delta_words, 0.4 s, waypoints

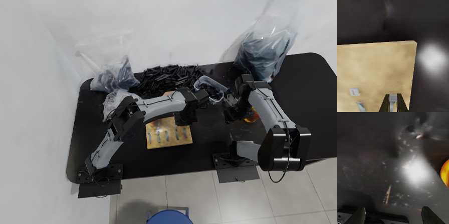R 296 762 369, 1 100 0, 94 -1 35, 70. L 69 818 373, 3 100 1, 99 -3 13, 10. Camera 854, -1 88 48, 100 2 0

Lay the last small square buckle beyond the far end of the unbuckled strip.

R right 0 tipaway 0 open 1 L left 2 down 10 near 2 tipnear 1 tipleft 1 close 10
